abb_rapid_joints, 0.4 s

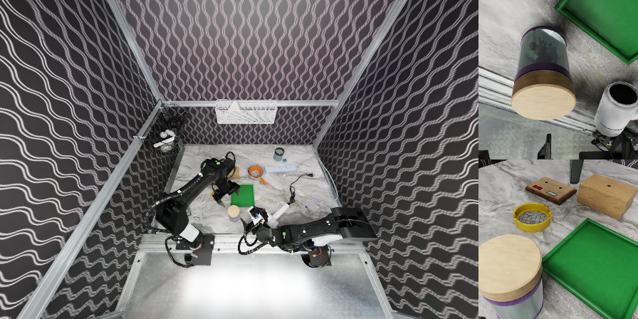R joints 92 78 25 20 48 23, 119 15 118, 73 58 -35, 63 -77 4, 93. L joints -32 89 79 -84 24 -70, 177 112 169, -27 -29 -92, 63 -77 6, 90. Camera -126 58 887, 63 1 -78, 1 -100 -1
T_ROB_R: MoveAbsJ [91.6,78.0,24.6,20.3,48.0,23.4], vmax, fine, tool0;
T_ROB_R: g_MoveTo 92.6;
T_ROB_L: MoveAbsJ [-31.7,88.9,78.6,-83.8,23.5,-70.0], vmax, fine, tool0;
T_ROB_L: g_MoveTo 90.1;

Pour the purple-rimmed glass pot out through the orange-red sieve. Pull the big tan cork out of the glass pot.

T_ROB_R: MoveAbsJ [97.9,90.0,26.6,30.1,53.8,28.1], vmax, fine, tool0;
T_ROB_R: g_MoveTo 93.2;
T_ROB_L: MoveAbsJ [-32.4,89.4,77.8,-86.0,24.2,-71.3], vmax, fine, tool0;
T_ROB_L: g_MoveTo 91.3;
